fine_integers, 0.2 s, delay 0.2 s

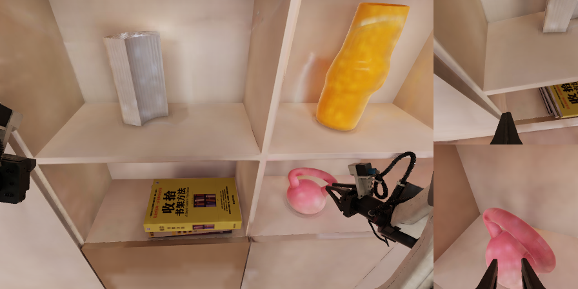R 370 -416 161, 88 39 -26, 39 -92 -7, 26. L 256 306 376, 90 -1 -45, -9 -98 -15, 0. Camera -75 -16 663, 80 -7 -60, -6 -100 3
36970,-41641,16145,-22487,-3932,-16952,2639,25607,30562,37614,-25926,2394,-16085,0

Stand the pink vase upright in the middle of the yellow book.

36663,-46987,14270,-22580,-4369,-18270,5905,25613,30552,37628,-25932,2385,-16109,0
